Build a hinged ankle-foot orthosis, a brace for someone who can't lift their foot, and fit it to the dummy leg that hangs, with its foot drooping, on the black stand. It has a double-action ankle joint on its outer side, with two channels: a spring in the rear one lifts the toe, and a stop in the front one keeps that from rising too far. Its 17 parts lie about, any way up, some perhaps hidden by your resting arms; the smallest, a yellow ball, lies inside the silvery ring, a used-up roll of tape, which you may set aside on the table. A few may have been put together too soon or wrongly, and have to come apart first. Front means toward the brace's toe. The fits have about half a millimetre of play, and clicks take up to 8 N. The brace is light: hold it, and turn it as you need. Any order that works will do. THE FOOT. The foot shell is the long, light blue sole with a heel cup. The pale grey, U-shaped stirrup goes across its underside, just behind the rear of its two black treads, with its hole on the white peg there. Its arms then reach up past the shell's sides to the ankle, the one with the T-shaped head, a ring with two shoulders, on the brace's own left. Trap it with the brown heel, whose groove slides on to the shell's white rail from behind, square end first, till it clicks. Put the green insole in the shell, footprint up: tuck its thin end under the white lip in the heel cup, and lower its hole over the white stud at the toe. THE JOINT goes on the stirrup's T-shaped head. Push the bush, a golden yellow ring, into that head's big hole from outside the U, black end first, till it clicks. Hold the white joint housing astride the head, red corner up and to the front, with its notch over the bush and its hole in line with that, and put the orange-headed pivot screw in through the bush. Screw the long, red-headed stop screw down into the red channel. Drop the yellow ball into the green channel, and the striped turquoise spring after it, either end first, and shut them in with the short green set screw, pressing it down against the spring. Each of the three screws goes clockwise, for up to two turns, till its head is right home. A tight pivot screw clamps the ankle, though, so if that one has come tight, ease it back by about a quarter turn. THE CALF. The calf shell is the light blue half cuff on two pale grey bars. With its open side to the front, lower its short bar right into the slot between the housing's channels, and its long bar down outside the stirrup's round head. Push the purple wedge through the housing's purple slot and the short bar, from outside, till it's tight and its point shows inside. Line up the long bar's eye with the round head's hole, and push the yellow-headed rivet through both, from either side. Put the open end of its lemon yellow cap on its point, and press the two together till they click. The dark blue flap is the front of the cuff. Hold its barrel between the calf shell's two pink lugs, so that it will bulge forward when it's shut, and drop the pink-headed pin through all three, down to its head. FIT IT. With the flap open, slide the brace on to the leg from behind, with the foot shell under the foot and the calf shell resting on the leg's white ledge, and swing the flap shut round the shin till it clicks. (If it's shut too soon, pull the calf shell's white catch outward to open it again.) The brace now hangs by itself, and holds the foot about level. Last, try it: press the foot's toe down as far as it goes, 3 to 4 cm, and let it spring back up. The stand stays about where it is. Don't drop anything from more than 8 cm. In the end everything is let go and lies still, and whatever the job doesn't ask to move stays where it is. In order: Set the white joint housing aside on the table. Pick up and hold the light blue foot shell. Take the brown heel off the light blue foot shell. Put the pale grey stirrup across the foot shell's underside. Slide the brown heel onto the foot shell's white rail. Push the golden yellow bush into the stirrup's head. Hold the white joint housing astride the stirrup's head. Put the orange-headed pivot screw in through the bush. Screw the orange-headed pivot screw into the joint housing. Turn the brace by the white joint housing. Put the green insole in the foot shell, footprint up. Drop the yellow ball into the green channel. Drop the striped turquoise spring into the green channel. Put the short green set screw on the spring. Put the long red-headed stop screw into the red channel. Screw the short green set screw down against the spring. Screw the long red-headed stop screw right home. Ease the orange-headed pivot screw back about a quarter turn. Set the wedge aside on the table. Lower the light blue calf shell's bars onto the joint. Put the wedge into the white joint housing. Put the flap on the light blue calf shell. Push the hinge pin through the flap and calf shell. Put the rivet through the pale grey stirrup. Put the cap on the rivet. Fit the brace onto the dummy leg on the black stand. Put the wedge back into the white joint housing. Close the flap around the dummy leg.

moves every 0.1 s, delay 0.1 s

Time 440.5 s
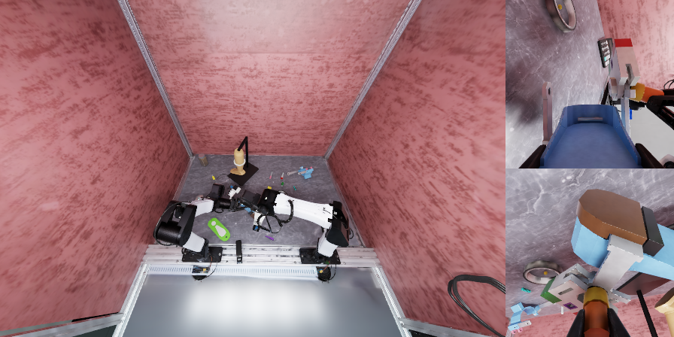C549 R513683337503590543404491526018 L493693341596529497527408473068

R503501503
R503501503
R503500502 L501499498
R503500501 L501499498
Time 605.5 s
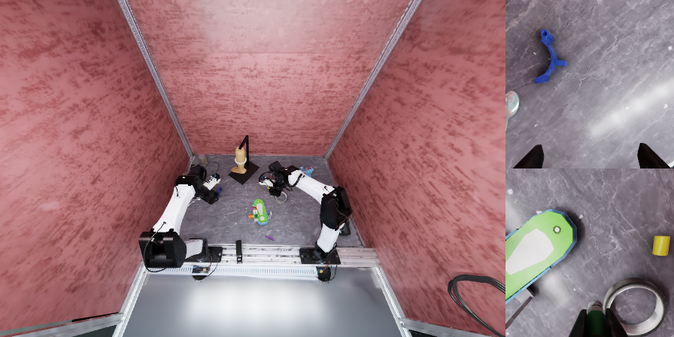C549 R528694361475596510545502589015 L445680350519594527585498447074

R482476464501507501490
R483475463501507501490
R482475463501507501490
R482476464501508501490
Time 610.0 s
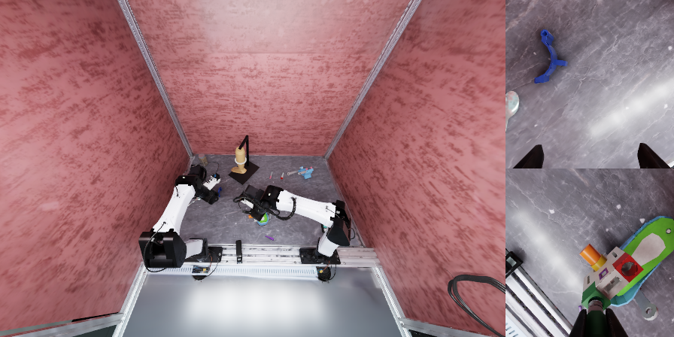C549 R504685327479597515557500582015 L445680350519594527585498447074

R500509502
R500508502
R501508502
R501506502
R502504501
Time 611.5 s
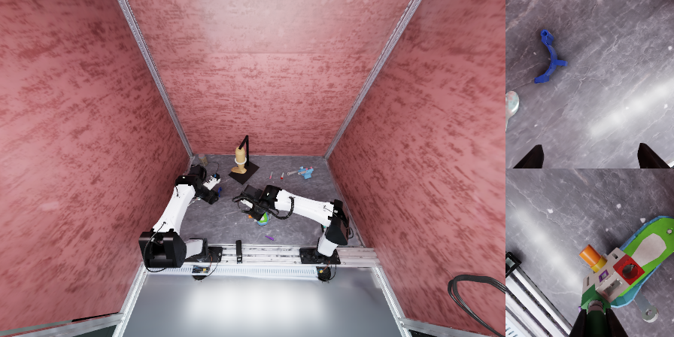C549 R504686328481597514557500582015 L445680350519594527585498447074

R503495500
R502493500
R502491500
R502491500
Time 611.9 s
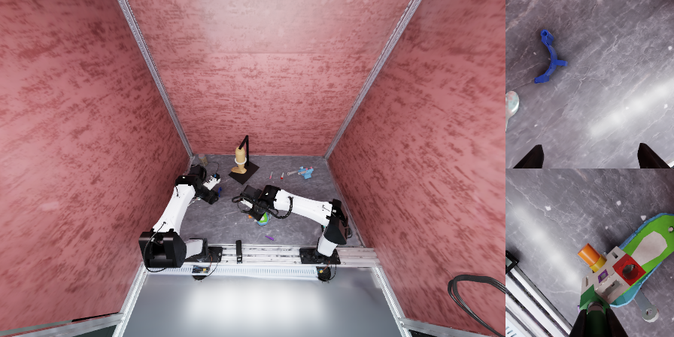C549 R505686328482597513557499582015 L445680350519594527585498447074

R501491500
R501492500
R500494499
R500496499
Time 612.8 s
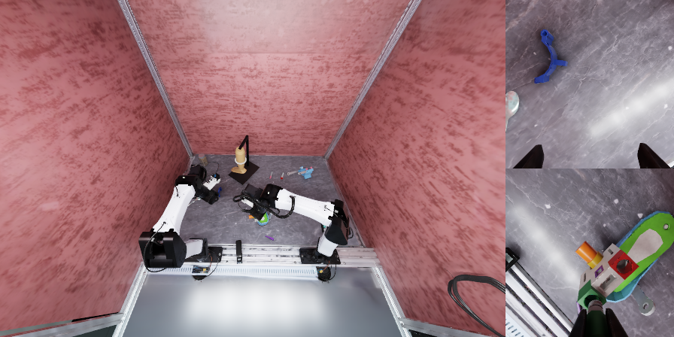C549 R506684328482597514557499582015 L445680350519594527585498447074

R497500500
R497500500
R497500500
R497500500
R497500500
R497500500
R498501500
hold
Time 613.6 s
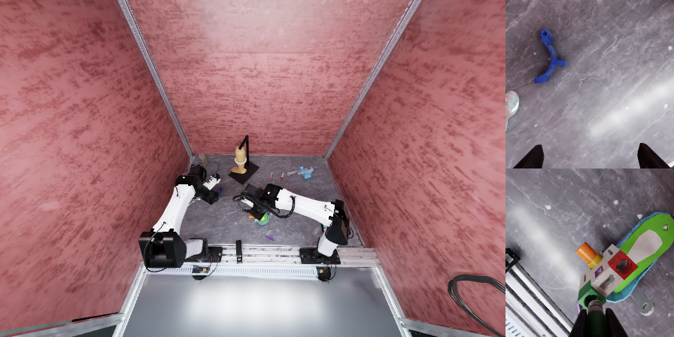C549 R505684328481597514557499582015 L445680350519594527585498447074

R499504500
R500507500
R501510500
R502513499
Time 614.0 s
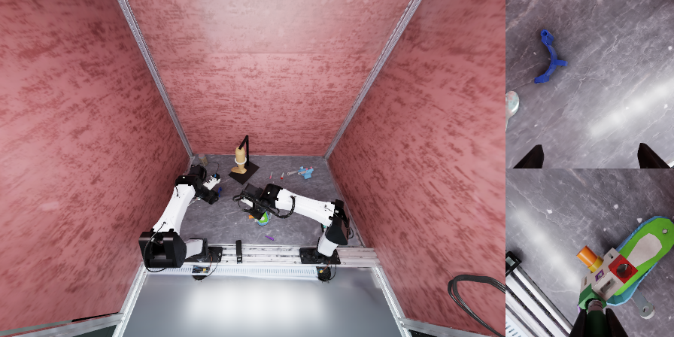C549 R504684328479597515557500582015 L445680350519594527585498447074

R504514498
R505512497
R506511497
R506511497499500497490
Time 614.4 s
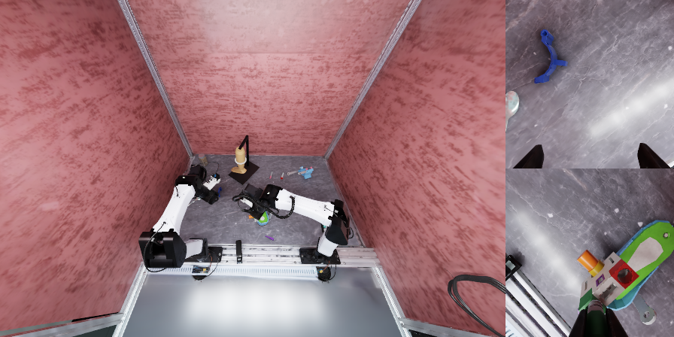C549 R504685329479597515557500582015 L445680350519594527585498447074

R506511497499500497490
R506511497498500497490
R500500500500500500490
hold
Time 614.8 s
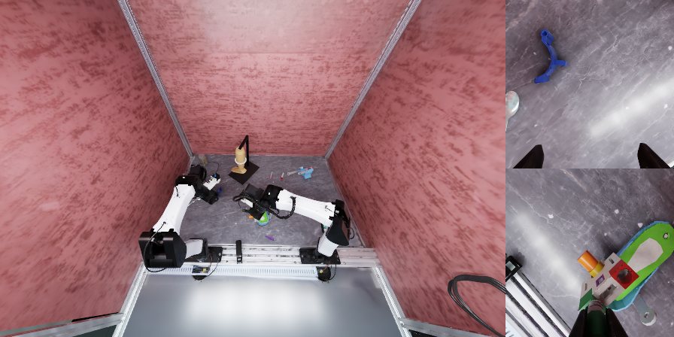C549 R504685329478596516557500582015 L445680350519594527585498447074

hold
hold
R501499500499500498490
R503498500498500496490
R503498500498500496490
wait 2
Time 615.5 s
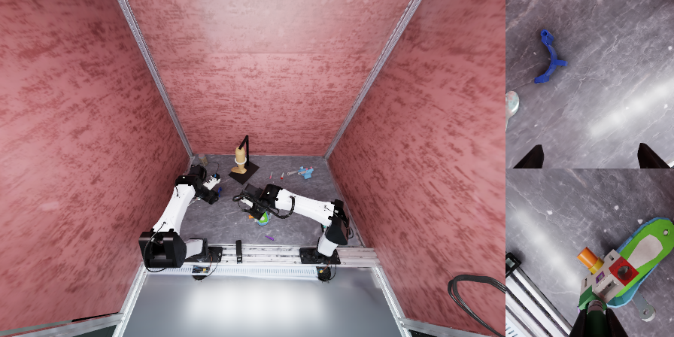C549 R505685328481597514557500582015 L445680350519594527585498447074

R498498500
R497498501
R498499500
hold
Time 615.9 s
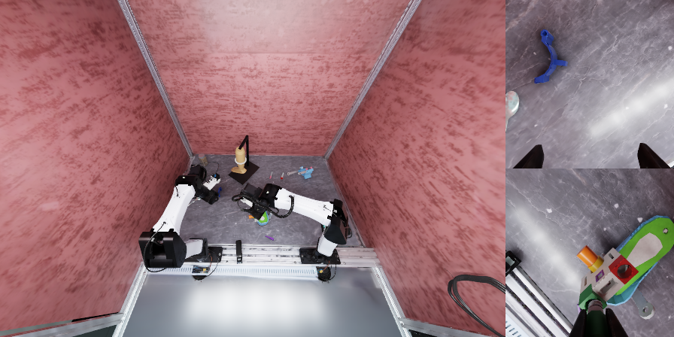C549 R504684328481597514557499582015 L445680350519594527585498447074

R499503500
R499506500
R499509500
R499512500
R500512500
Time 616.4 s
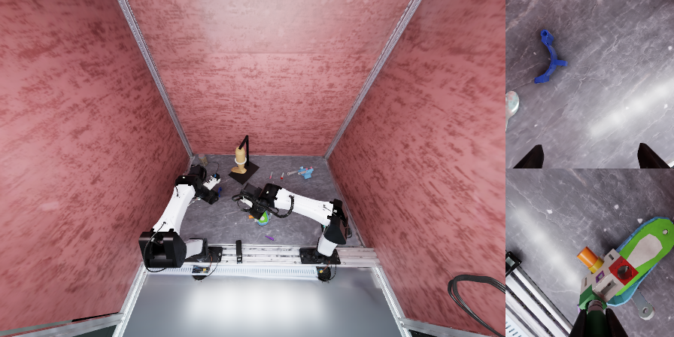C549 R504684328481597514557499582015 L445680350519594527585498447074

R501511500
R500500500
hold
hold
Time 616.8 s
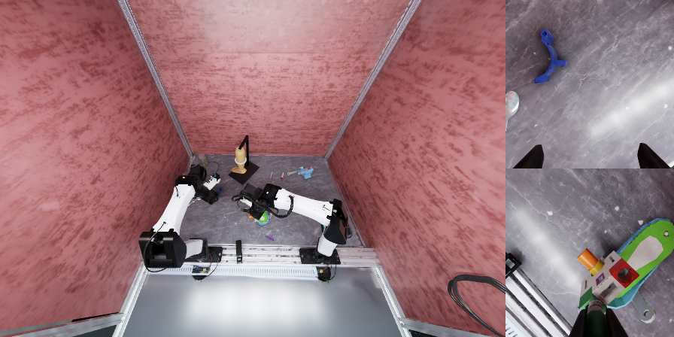C549 R504685328481597514557500582015 L445680350519594527585498447074

hold
R503500500
R505499500500500501490
R505499500
R504499500
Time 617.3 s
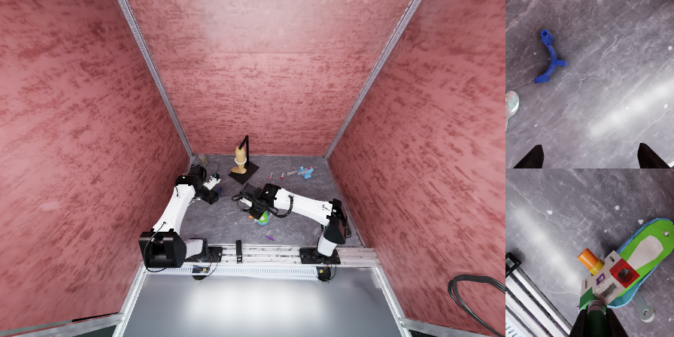C549 R504685328481597514557499582015 L445680350519594527585498447074

R504499499
R504499499
R504499499
R504499500
R504499500
R504499499
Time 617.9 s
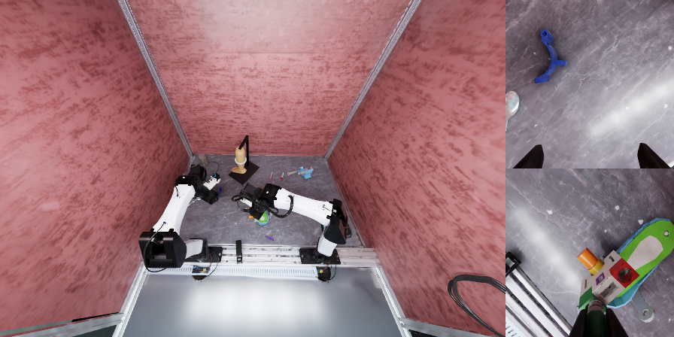C549 R504685329481597514557500582015 L445680350519594527585498447074

R502499499
hold
hold
R499502500
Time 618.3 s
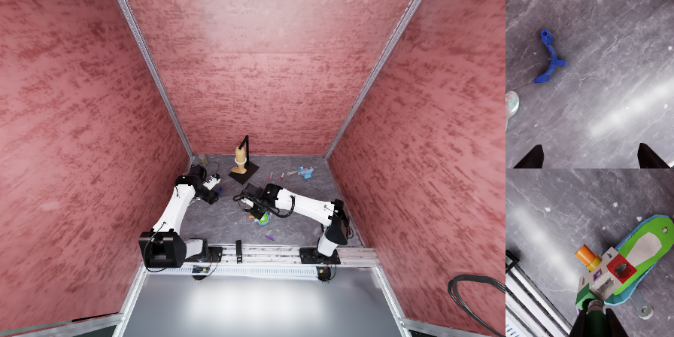C549 R505685328481597514557500582015 L445680350519594527585498447074

R499505500
R499508500
R499511500
R499511500
R500500500500500500490
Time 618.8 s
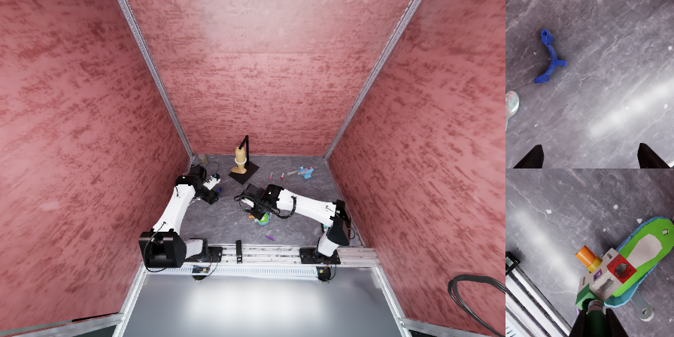C549 R505685328478597515557500582015 L445680350519594527585498447074

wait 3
R498500498
R496499496499499497490
R495499494499499497490
R495499496
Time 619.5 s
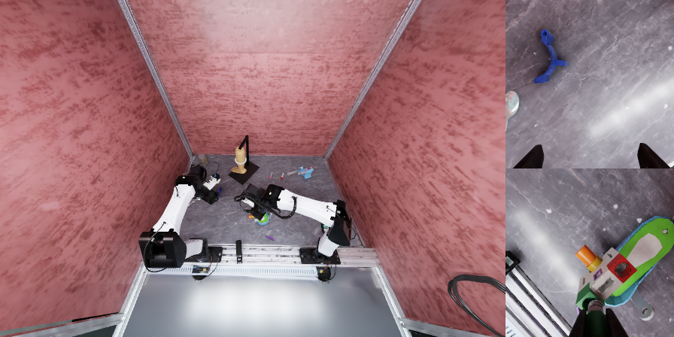C549 R505684328479597515557500582015 L445680350519594527585498447074

R495502497
R496503497
R495502498
R494502499
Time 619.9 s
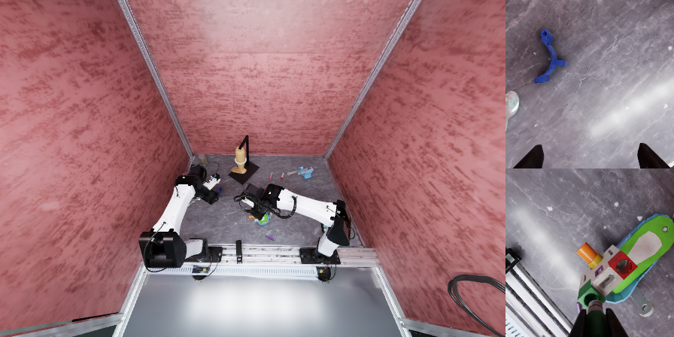C549 R505684328480597514557500582015 L445680350519594527585498447074

R495502499
R497501500
hold
hold
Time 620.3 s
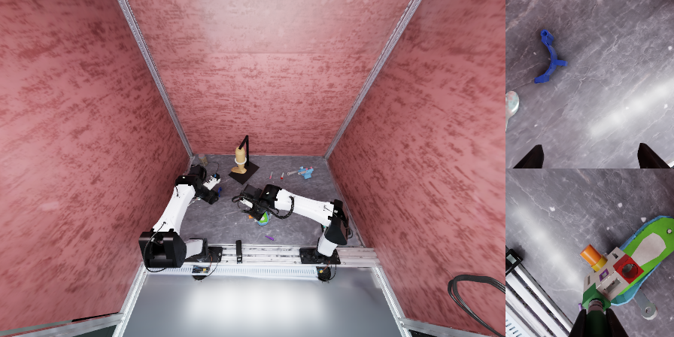C549 R504684327481597513556500583015 L445680350519594527585498447074

R500503501
R501507500
R501510500
R501513500
R502512500
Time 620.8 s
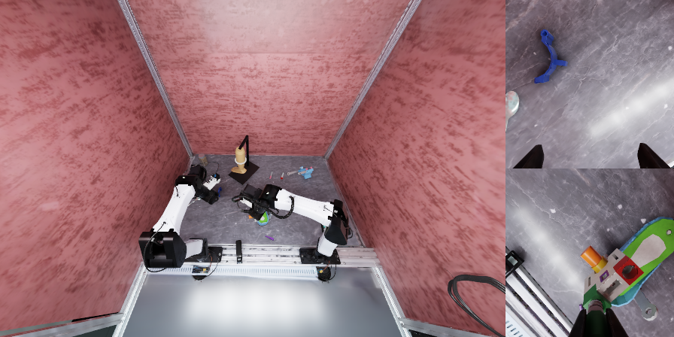C549 R504685327480597514556500583015 L445680350519594527585498447074

R502510500
R500500500500500500490
hold
hold
hold
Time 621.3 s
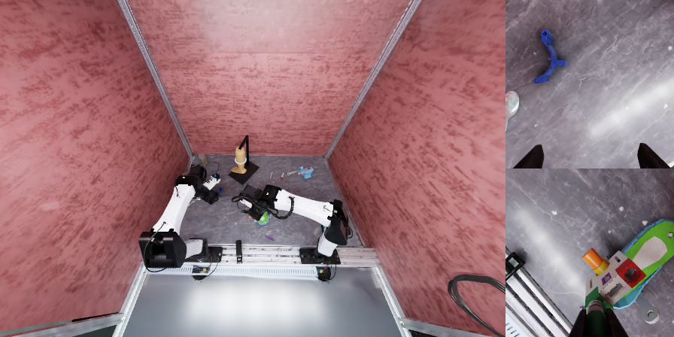C549 R503685327479597514556500583015 L445680350519594527585498447074

R503500502
R505500503500500499490
R507500504
R508499502
R509500500
R509500500
R509500500
R509500500
R509500500
R508500500
R506500501
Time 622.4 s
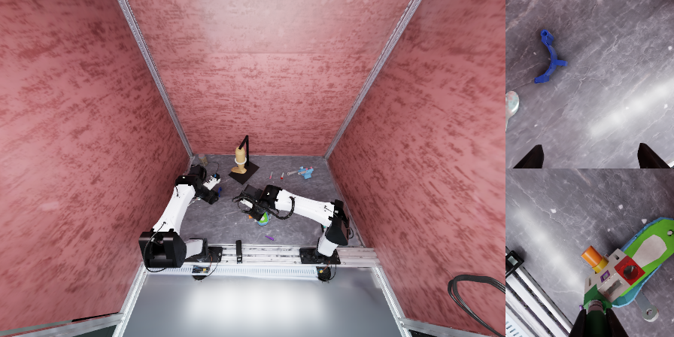C549 R505685327480597514556500583015 L445680350519594527585498447074

R502498501
R500498500
R499498500
R499498500
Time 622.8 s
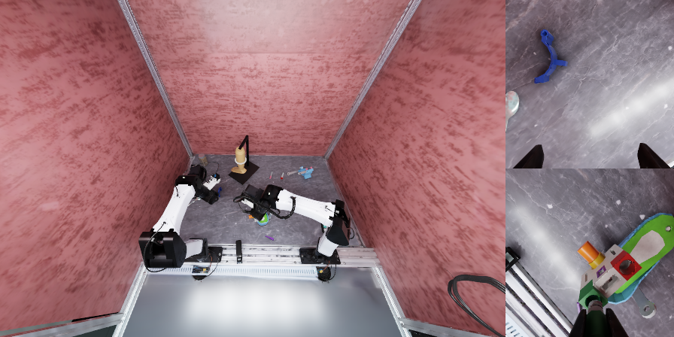C549 R506685327481597514556500583015 L445680350519594527585498447074

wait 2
R499502500
R499505500
R499508500
R499510500
R499510500
R499510500
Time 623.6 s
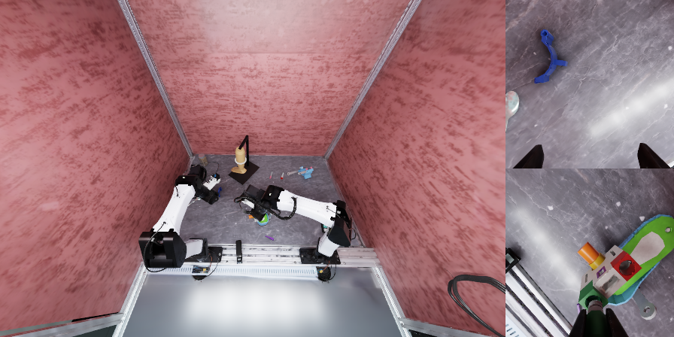C549 R506685327479597514556500583015 L445680350519594527585498447074

R499510500
R500500500500500500490
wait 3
R498499501499500499490
R495497501499500498490
R495497501
R493498503
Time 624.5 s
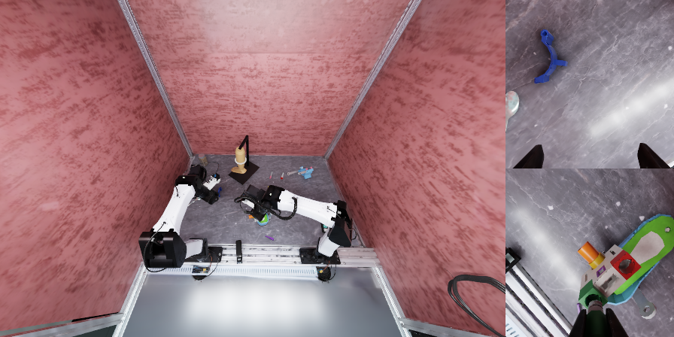C549 R506684327479597514556500583015 L445680350519594527585498447074

R493500504
R493500504
R493500504
R494499504
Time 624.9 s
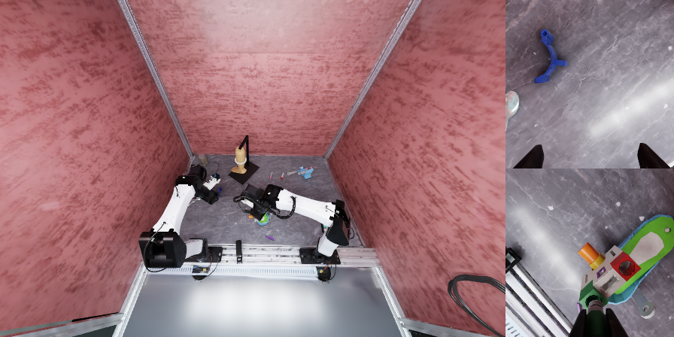C549 R505684327480597514556500583015 L445680350519594527585498447074

R494499504
R494499504
R494499504
R495500503
R498500501
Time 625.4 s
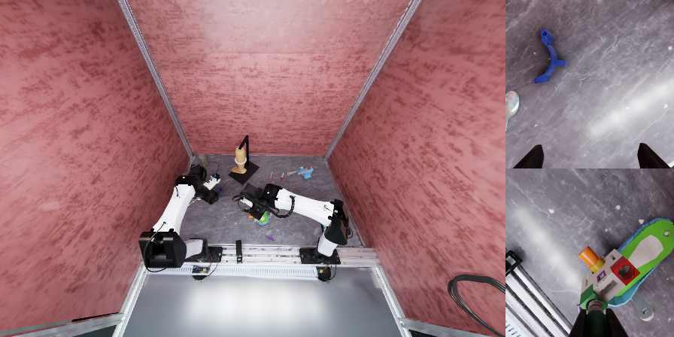C549 R504684328480597514556500583015 L445680350519594527585498447074

hold
R500503500
R500506500
R500509500
R500512500
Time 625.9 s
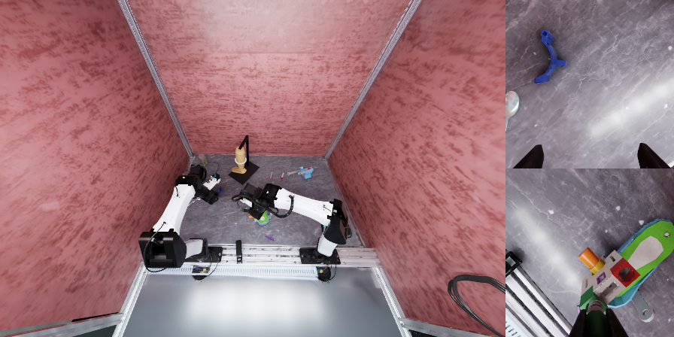C549 R504684328480597514556500583015 L445680350519594527585498447074

R500512499
R501510499
R502510499
R502510499
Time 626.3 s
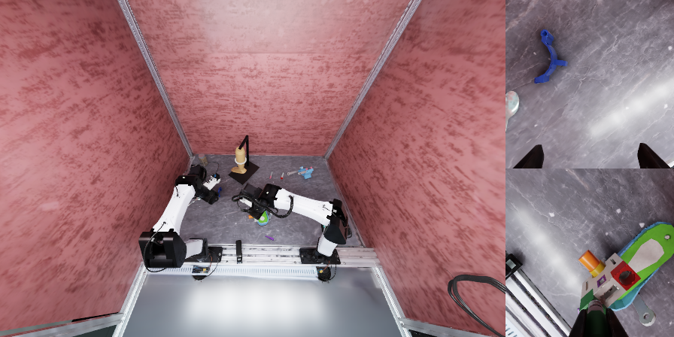C549 R503685329479597514556500583015 L445680350519594527585498447074

R502510499
R502510499
R500500500500500500490
R500500500500500500490
hold
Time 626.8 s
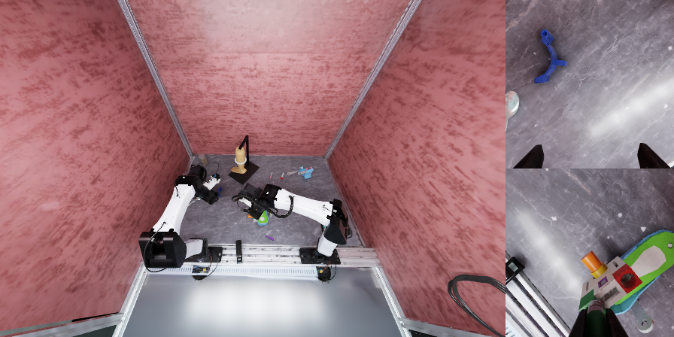C549 R502685329477596514556501583015 L445680350519594527585498447074

hold
R503498498500500499490
R504495496499499498490
R507492495499499497490
R509490494499499496490
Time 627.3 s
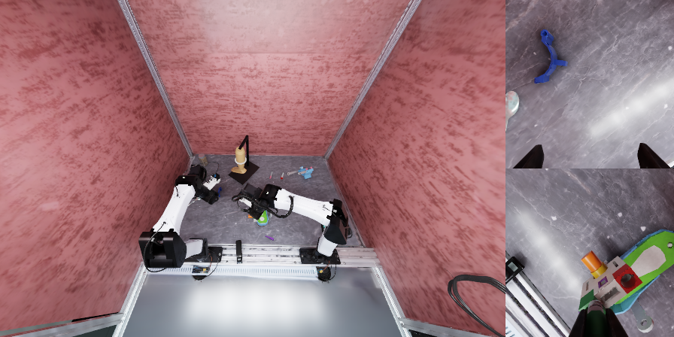C549 R503685329479597514556500583015 L445680350519594527585498447074

R506490495499500497490
R503490496
R500491498
R499492499
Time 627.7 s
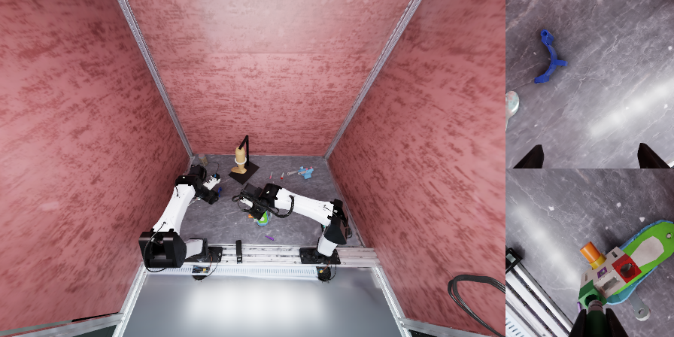C549 R505684328481597513556500583015 L445680350519594527585498447074

R499492499
R498492499
R498494500
R499496500
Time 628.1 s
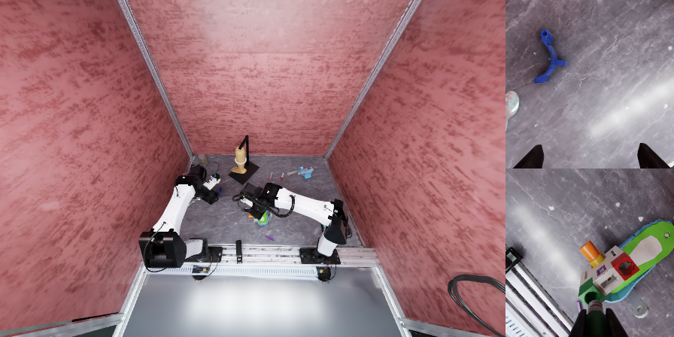C549 R505683328481597513556500583015 L445680350519594527585498447074

hold
hold
hold
hold
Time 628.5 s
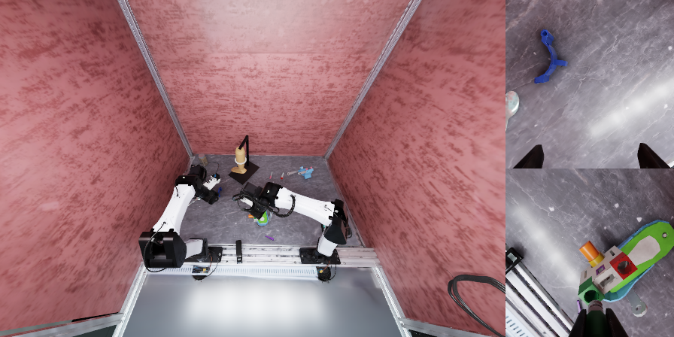C549 R505682328481597513556499583015 L445680350519594527585498447074

R499502498
R498505498
R498507498
R499510500
R499512500
R499514499
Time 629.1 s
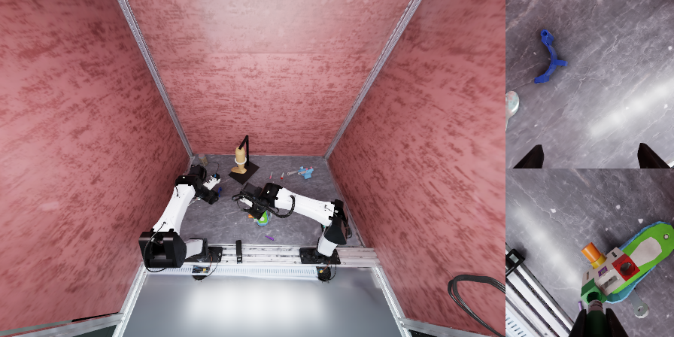C549 R504683328481597514556500583015 L445680350519594527585498447074

R500514500
R501515500
R501513500
R501511500
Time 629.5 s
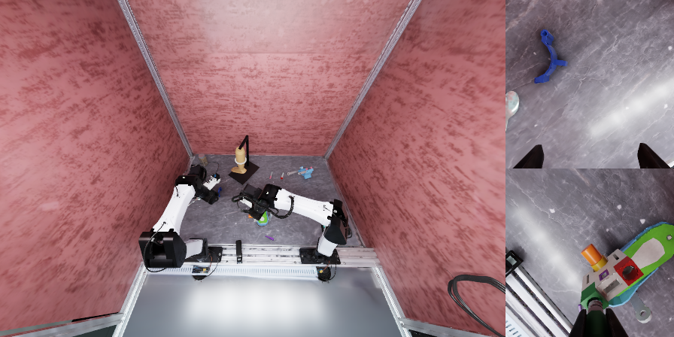C549 R504685327481597513556500583015 L445680350519594527585498447074

R501508500
R501508500
R502508499
R502508499
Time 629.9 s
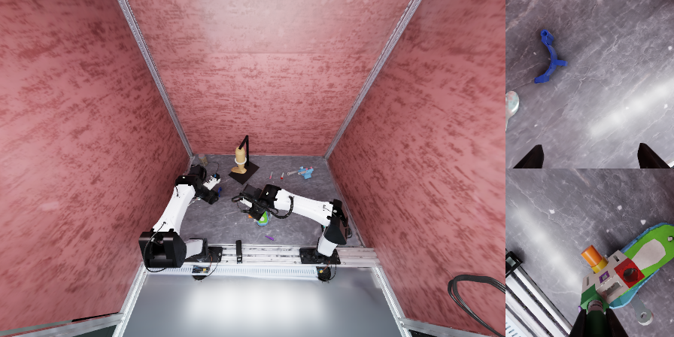C549 R504685328481597514556500583015 L445680350519594527585498447074

R502506499
R500500500500500500490
R500500500
hold
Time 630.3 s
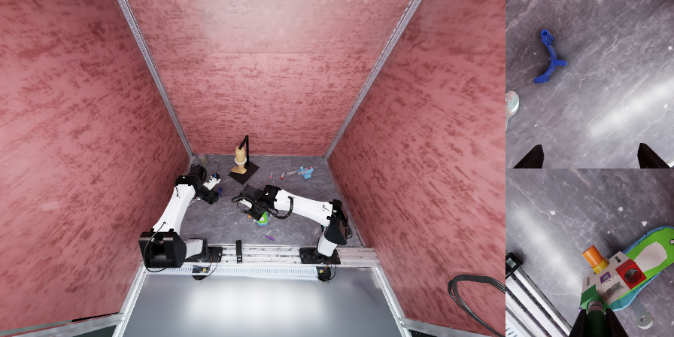C549 R503685328480597514556500583015 L445680350519594527585498447074

hold
R502498501
R504496502499501498490
R505495501
R506494500
R503494500
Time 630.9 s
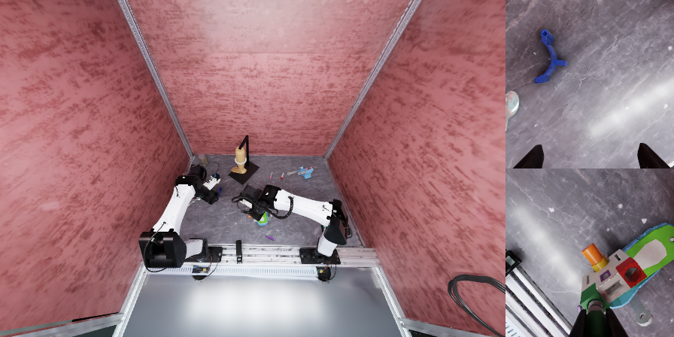C549 R504686327481597513556499583015 L445680350519594527585498447074

R503494500
R503494500
R503494500
R503494500
R503494500
R503494500
R502494500
R501496501
